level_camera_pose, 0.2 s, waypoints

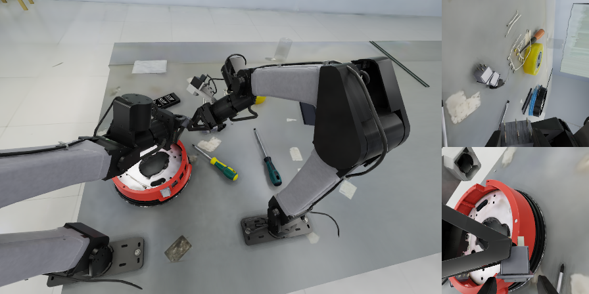R -42 429 378, -78 62 -9, 36 56 75, 37. L -79 421 381, 47 43 77, 18 -90 40, 27. Camera 555, 8 81 58, 100 -9 0
R490607345422562491536556575037 L480605345547543577518410540027

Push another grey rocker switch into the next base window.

R489606346421560492534554577038 L480605345547543577518410540016
